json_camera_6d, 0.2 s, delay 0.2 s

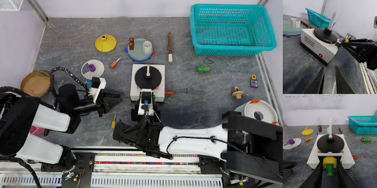R 20 13 630, 6 -79 61, 100 4 -4, 30. L -96 18 668, 93 -22 28, 36 60 -72, 26. Camera 693, -3 -38 -92
{"right": {"position": [0.020, 0.013, 0.630], "rotation": [-0.006, -0.613, -0.790, 0.998, 0.042, -0.040], "gripper": 0.030}, "left": {"position": [-0.096, 0.018, 0.668], "rotation": [0.011, -0.768, -0.640, 0.356, 0.601, -0.715], "gripper": 0.026}}

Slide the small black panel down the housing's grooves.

{"right": {"position": [0.022, 0.015, 0.634], "rotation": [-0.016, -0.602, -0.798, 0.998, 0.040, -0.051], "gripper": 0.000}, "left": {"position": [-0.096, 0.018, 0.668], "rotation": [0.011, -0.768, -0.641, 0.356, 0.602, -0.715], "gripper": 0.026}}
